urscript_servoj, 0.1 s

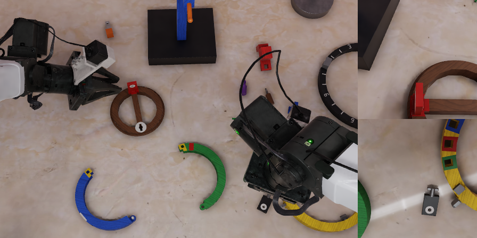R joints 42 78 56 -63 6 63, 183 -162 116, 13 -1 -99, -36 -93 -4, 34. L joints -5 118 66 -14 56 59, 400 134 54, 17 -84 -52, -98 -22 4, 20. Camera -6 -1 845, 39 0 -92, 0 -100 0
servoj([0.7409, 1.3607, 0.9724, -1.0983, 0.0968, 1.0947]) # right
rq_move(163) # right
servoj([-0.0893, 2.0605, 1.1548, -0.2374, 0.9712, 1.0212]) # left
rq_move(201) # left

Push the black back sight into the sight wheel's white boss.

servoj([0.7167, 1.3719, 0.9189, -1.0727, 0.0349, 1.1445]) # right
rq_move(200) # left
